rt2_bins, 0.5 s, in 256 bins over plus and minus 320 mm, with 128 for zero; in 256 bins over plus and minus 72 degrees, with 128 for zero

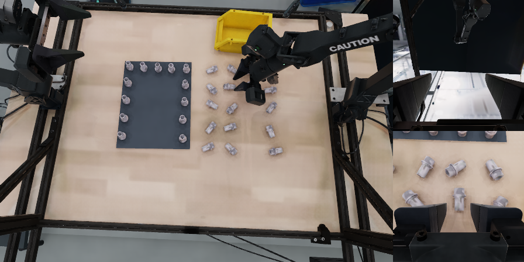R 78 -122 36, -4 55 -83, 100 7 0, 35. L 0 223 362, 0 -100 -4, 100 0 1, 80. Camera -296 -3 768, 28 0 -96, 4 -100 1

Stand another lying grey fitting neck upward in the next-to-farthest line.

0 128 129 121 128 128 129 245 128 128 128 128 128 128 0
